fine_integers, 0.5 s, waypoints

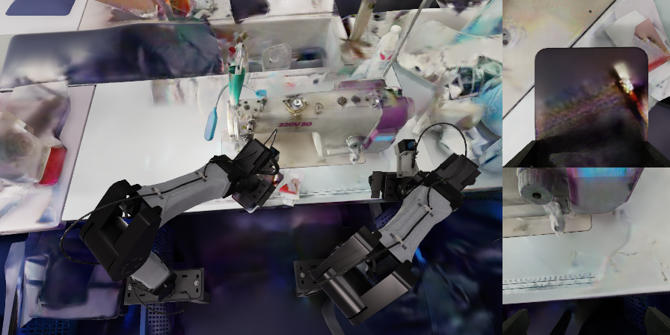R 210 -390 138, 60 -4 -80, -7 -100 -1, 92. L 252 -38 68, 29 -27 -92, -71 -70 -2, 79. Camera -85 -13 828, 46 -2 -89, -7 -100 -2
20968,-38968,13809,29630,-1106,9955,9182,25152,-3776,6766,27195,-11427,5679,7908

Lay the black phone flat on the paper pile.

20969,-38966,13808,29630,-1106,9955,9216,26140,-12585,4900,28685,-8179,5866,7258
